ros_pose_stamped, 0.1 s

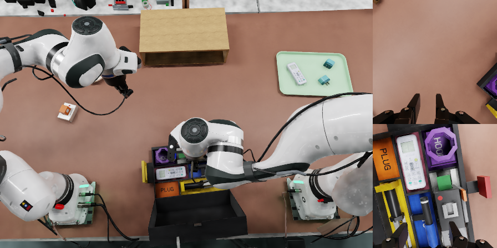R 107 -16 161, 0 -3 -100, 100 -6 0, 61. L 346 254 271, -1 1 -100, -70 -71 0, 26. Camera -57 17 1048, 33 0 -94, -2 -100 0
right_pose: {position: {x: 0.1070, y: -0.0161, z: 0.1610}, orientation: {x: 0.728, y: 0.686, z: -0.013, w: 0.010}}
right_gripper: {position: 0.0613}
left_pose: {position: {x: 0.3456, y: 0.2543, z: 0.2709}, orientation: {x: -0.926, y: 0.378, z: 0.004, w: 0.003}}
left_gripper: {position: 0.0255}

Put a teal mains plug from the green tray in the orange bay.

right_pose: {position: {x: 0.2316, y: -0.0519, z: 0.1538}, orientation: {x: 0.776, y: 0.631, z: -0.016, w: -0.001}}
right_gripper: {position: 0.0606}
left_pose: {position: {x: 0.3456, y: 0.2543, z: 0.2710}, orientation: {x: -0.926, y: 0.378, z: 0.004, w: 0.003}}
left_gripper: {position: 0.0253}
